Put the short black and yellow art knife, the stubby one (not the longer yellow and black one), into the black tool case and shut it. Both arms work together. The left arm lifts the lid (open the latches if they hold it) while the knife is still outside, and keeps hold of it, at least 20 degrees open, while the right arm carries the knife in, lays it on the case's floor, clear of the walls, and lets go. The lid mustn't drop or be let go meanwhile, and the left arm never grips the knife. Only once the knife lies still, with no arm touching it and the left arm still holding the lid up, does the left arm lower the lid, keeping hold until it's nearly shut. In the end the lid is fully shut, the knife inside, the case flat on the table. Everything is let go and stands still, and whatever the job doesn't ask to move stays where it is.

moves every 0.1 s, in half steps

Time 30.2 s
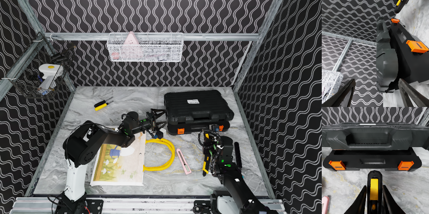C551 R558701362490548587599501511028 L506689384590507543504597476076

L498538504490504506500
L498534504493502505500
L496522503495502504500
L499508502
hold
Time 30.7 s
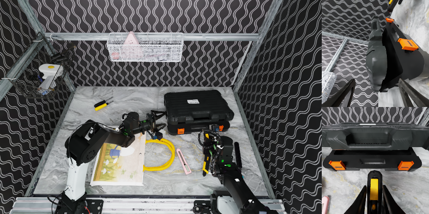C551 R558701362490548587599501511028 L506694384590511542501596472076

hold
hold
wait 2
L511502506
L524502510
L533504515
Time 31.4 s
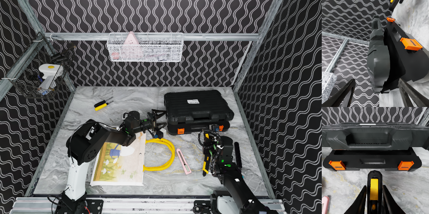C551 R558701362490548587599501511028 L507693386590510541502596473076

L536506514
L528506508
L526508502
L523506503
L524506506
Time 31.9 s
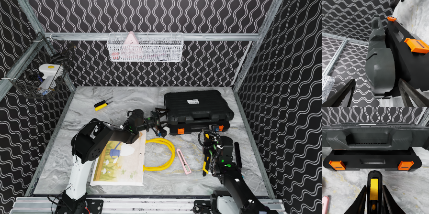C551 R558701362490548587599501511028 L512694389591510541501596473076

L521504504
L521506502
L521504502
L519506503
L517504502
